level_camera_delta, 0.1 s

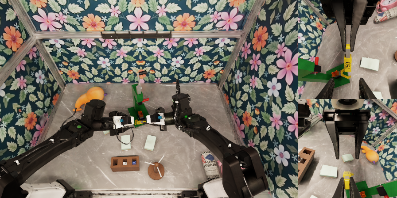R -22 645 401, -95 30 7, -8 -46 88, 8. L -90 652 399, 80 49 34, 9 46 -88, 40. Camera 885, -1 77 64, 100 1 0

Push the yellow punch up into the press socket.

R500503498498500499492 L503502499500501500500
